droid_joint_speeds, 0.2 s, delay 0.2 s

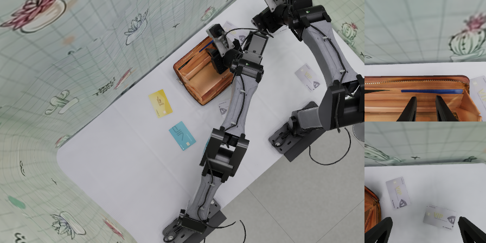R joints -27 87 65 -40 -12 -22, 343 -363 129, 50 -2 -87, -4 -100 0, 92. L joints -60 135 112 -42 -43 -48, 375 -176 79, 74 8 -66, 1 -99 -11, 27. Camera 173 115 1280, 7 -5 -100, -65 -76 0

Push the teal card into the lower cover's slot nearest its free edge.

[0.00, 0.00, 0.00, 0.00, 0.00, 0.00, 0.00, -0.01, -0.02, -0.04, 0.06, -0.01, 0.03, 0.72]
